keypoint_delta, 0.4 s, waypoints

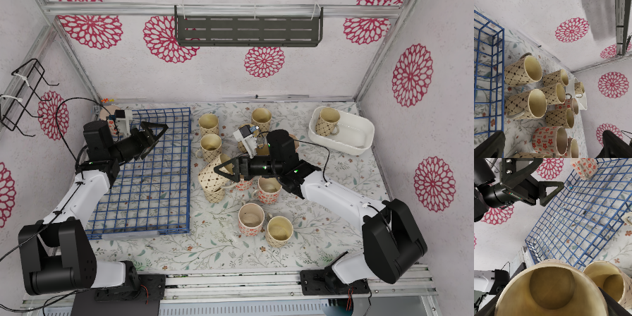R -31 687 393, -94 31 16, 34 71 62, 77. L -236 685 504, 64 33 70, 52 -85 -8, 91. Camera 913, 1 85 52, 100 -1 0

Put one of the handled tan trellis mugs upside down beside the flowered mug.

R508494526518452568472412500 L541519479503436478554467494
